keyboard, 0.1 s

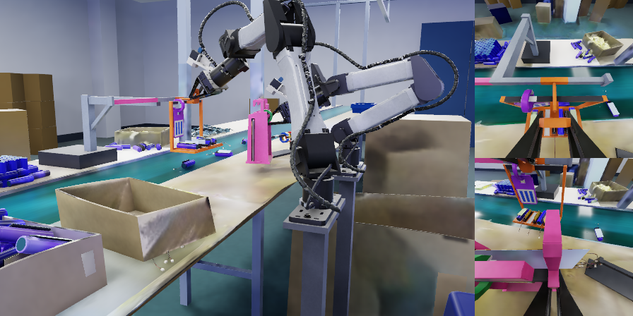R 101 113 1289, -87 47 14, 16 1 99, 8. L -129 31 1262, -74 57 35, 42 -1 91, 34. Camera 258, 0 18 98, 100 0 0

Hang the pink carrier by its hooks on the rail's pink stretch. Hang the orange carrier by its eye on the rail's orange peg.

R> x8 L> a1 w1 x34
